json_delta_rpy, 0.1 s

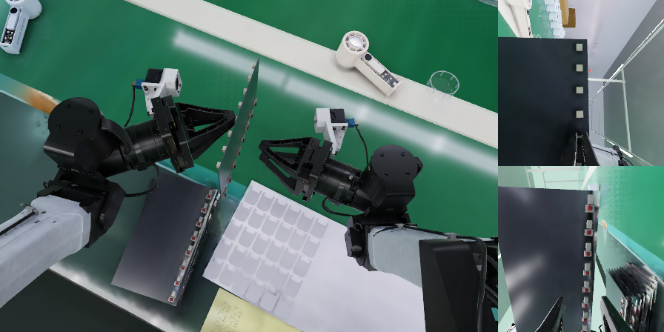R 342 -46 153, 38 93 -5, -5 -3 -100, 36. L 353 15 234, 38 -93 -1, 8 2 100, 7. Camera 98 -30 699, 37 2 -93, 5 -100 0

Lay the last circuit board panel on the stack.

{"right": {"grip": 0.39}, "left": {"position": {"x": 0.4, "y": 0.1, "z": 0.2}, "rotation": {"roll": -0.1, "pitch": 0.2, "yaw": -0.2}, "grip": 0.00}}
